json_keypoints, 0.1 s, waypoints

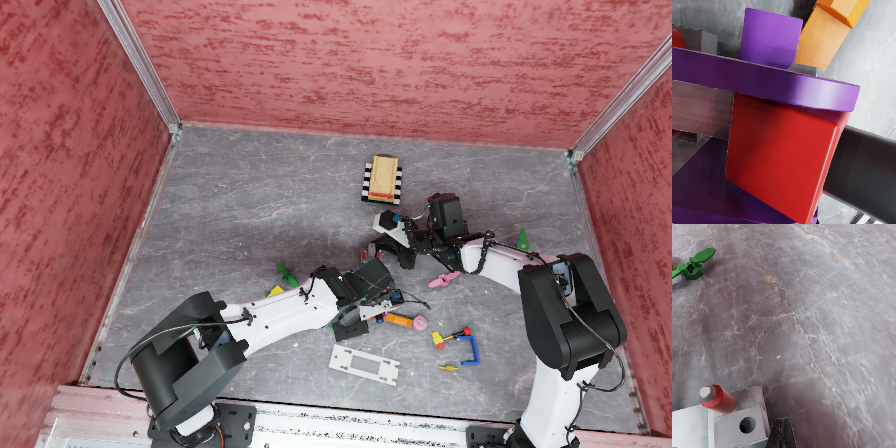R 396 -19 41, 14 84 -52, 99 -16 0, 0. L 219 31 25, 8 -15 -98, -94 -33 -3, 17. Camera 25 54 827, 47 3 -88, 8 -100 1
{"right": {"points": [379.0, -120.1, 104.1, 385.7, -17.5, 41.4, 405.5, -20.8, 41.4]}, "left": {"points": [209.7, 49.0, 143.5, 201.9, 24.5, 24.8, 236.8, 36.8, 25.8]}}

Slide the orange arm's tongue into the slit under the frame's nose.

{"right": {"points": [378.4, -120.6, 102.6, 386.3, -18.0, 40.0, 406.0, -21.4, 40.2]}, "left": {"points": [214.5, 52.6, 143.8, 215.2, 30.3, 25.4, 235.1, 37.8, 26.0]}}
